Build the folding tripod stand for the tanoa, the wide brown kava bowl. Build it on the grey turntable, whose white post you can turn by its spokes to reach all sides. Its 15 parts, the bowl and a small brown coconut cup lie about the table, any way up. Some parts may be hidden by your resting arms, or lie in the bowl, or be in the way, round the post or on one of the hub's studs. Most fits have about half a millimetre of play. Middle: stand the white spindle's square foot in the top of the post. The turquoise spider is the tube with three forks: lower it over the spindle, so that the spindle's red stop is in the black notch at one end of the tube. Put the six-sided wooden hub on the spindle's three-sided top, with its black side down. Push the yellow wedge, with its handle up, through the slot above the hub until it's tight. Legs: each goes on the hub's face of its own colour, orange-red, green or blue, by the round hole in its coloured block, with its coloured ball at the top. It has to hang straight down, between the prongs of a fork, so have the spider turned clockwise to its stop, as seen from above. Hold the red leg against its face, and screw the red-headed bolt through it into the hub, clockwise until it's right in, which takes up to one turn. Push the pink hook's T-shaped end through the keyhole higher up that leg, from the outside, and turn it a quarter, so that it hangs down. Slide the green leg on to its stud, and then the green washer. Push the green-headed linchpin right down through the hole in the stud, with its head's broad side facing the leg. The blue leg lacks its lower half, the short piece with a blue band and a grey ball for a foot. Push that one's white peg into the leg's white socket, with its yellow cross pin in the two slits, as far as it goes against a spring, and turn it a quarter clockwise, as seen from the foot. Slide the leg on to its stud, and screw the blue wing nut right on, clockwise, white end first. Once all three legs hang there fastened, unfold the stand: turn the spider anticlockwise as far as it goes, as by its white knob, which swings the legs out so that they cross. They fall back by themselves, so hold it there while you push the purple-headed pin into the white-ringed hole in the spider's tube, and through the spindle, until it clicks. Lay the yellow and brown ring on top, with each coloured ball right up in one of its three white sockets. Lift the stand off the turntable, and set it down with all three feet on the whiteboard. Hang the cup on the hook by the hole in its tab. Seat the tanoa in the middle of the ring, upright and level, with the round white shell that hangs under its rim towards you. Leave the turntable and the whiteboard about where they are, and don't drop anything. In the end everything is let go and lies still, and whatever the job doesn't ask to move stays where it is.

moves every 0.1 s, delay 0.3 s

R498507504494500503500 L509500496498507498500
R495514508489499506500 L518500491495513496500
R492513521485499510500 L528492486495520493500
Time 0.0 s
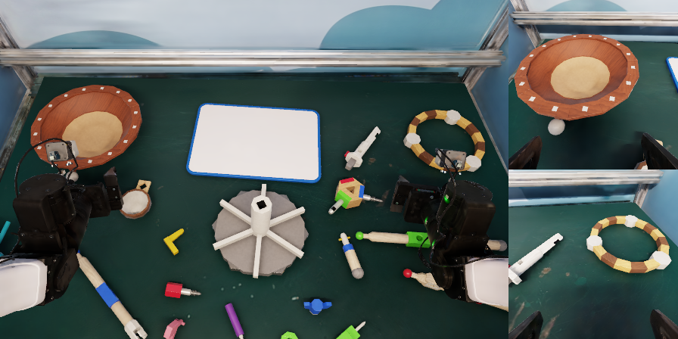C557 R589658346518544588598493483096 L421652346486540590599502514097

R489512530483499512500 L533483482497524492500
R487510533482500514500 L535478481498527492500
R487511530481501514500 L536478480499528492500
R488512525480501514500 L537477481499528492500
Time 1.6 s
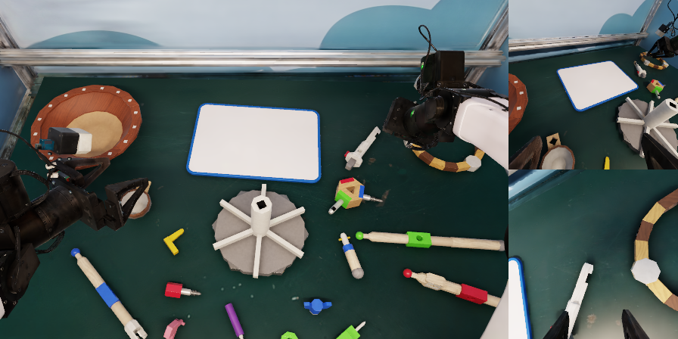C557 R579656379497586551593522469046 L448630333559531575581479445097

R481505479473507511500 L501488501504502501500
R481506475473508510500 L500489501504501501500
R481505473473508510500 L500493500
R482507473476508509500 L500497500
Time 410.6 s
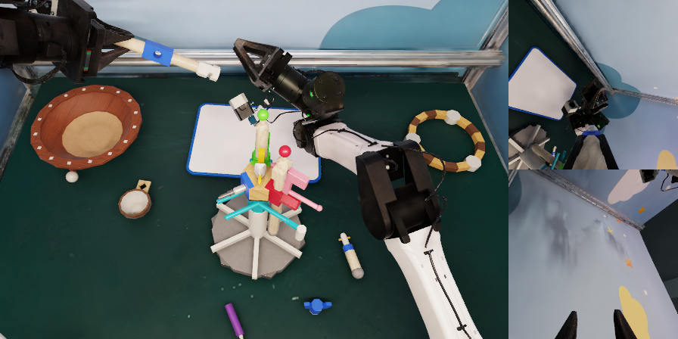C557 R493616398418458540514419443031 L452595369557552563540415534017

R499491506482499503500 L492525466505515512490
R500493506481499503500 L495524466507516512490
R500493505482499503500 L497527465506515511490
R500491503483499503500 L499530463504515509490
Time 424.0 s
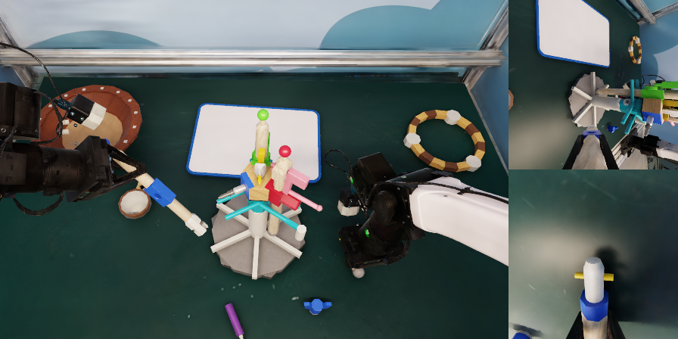C557 R550674309487599493597515521018 L456626330568562539569428495018

hold
R501489495497500500490 L496493511504499502490
R502478491496500499490 L492486521509498504490
R500464497500503502490 L498474540516496506490
R500452509507505504490 L507463557522495507490
R499448517514508507490 L515463559522495506490
R500450519517509509490 L521466554519495503490
R502457518517510509490 L520470547516495502490
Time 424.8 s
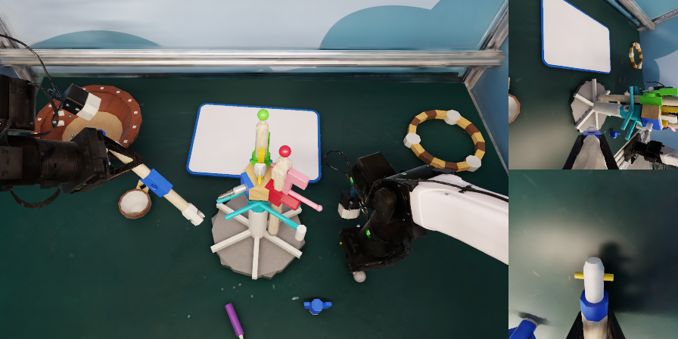C557 R550671307485598489597517520018 L455622335565562545572431492018

R503460518516510509490 L522470544514494500490
R503462517516510509490 L525469543513494499490
R503465516516510508490 L525469540513494498490
R503464517517510509490 L528469538511493497490
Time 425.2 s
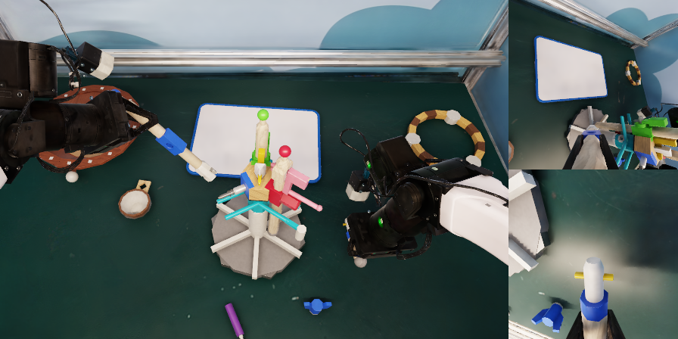C557 R548659310476597503596523516018 L461615348561556556575435484018

R503463518518510509490 L530470536509493496490
R504464519518509509490 L529472532507493496490
R503463519519509509490 L532472529505493494490
R503462520519509510490 L533472526503492493490
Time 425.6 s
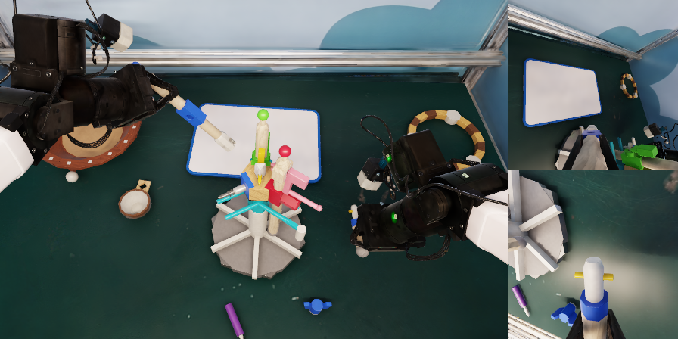C557 R548652312468594515595530512018 L470608358560551562575436481018

R503463519519509509490 L533474523502493493490
R504461519519509510490 L535476516499493494490
R505461519520508510490 L537478511495492494490
R505463518518508509490 L534483507493492495490
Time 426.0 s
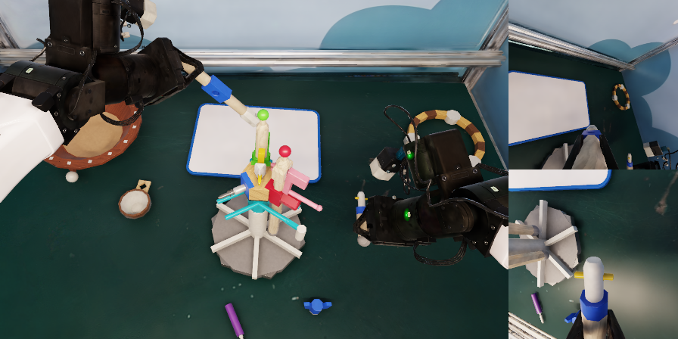C557 R548645315462588528592537509018 L480602364559547566572433483018

R505466517518507506490 L534484501492494496490
R505468516517505504490 L532487498490494497490
R507471515516505503490 L529488497491495498490
R508474518518502498490 L530487496492496499490
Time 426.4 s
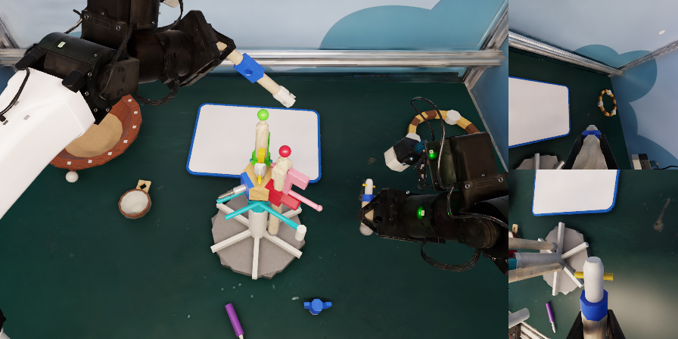C557 R548639317456581540589544508018 L493593366560545566568428487017

R510476521521500494490 L529487496493497499490
R511476527526497489490 L524489500495498499490
R514475531530496485490 L519493503497498500490
R515472534533496482490 L510501504498498501490
